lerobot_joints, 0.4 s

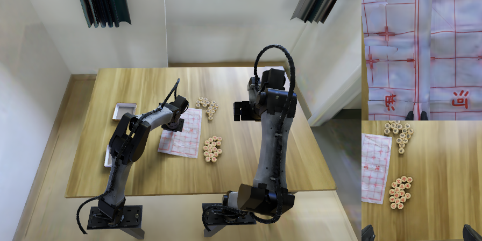R joints -14 78 99 -83 -5 -11, 281 -284 321, 48 -3 -88, -3 -100 2, 93. L joints -33 126 91 -40 -8 -19, 412 -9 25, 30 -3 -95, -22 -97 -4, 8. Camera -157 -13 932, 56 -3 -83, -3 -100 2
{"right_j1.pos": -13.6, "right_j2.pos": 77.6, "right_j3.pos": 99.0, "right_j4.pos": -82.8, "right_j5.pos": -4.9, "right_j6.pos": -11.2, "right_grip.pos": 100, "left_j1.pos": -32.9, "left_j2.pos": 126.1, "left_j3.pos": 91.5, "left_j4.pos": -40.0, "left_j5.pos": -8.1, "left_j6.pos": -18.7, "left_grip.pos": 9}

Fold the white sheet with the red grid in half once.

{"right_j1.pos": -13.6, "right_j2.pos": 77.6, "right_j3.pos": 99.0, "right_j4.pos": -82.8, "right_j5.pos": -4.9, "right_j6.pos": -11.2, "right_grip.pos": 100, "left_j1.pos": -32.7, "left_j2.pos": 122.9, "left_j3.pos": 93.2, "left_j4.pos": -38.6, "left_j5.pos": -7.8, "left_j6.pos": -18.3, "left_grip.pos": 0}
